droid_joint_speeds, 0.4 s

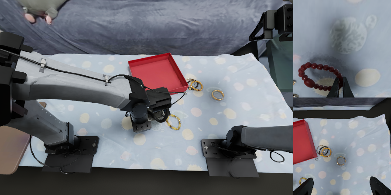R joints -12 76 98 -84 -7 -11, 272 -346 311, 48 2 -88, 2 -100 -1, 92. L joints -72 97 58 -49 0 3, 85 37 29, 0 -2 -100, -97 -26 1, 8. Camera -80 9 548, 50 1 -87, 2 -100 0

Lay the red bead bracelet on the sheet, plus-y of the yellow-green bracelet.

[0.00, 0.00, 0.00, 0.00, 0.00, 0.00, 0.00, 0.00, 0.01, 0.01, -0.01, 0.01, -0.01, 1.00]
